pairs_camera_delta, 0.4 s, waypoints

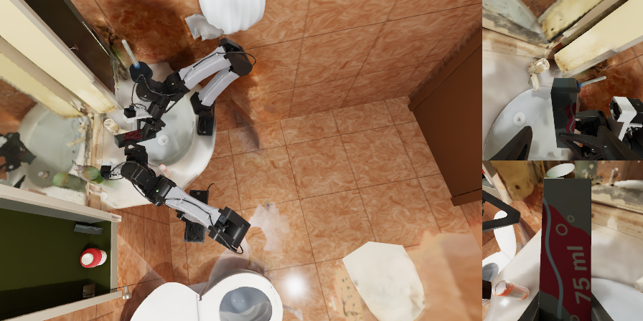R -387 -100 1003, -55 81 23, -69 -59 42, 35. L -400 -32 915, -59 -61 53, 24 -76 -60, 68. Camera 1058, 0 -35 -94

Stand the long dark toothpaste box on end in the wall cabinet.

R: position x=+0 y=+1 z=-5 rotation rx=-0.5 ry=-1.2 rz=-0.4 grip=-11 | L: position x=+0 y=+0 z=+0 grip=-2
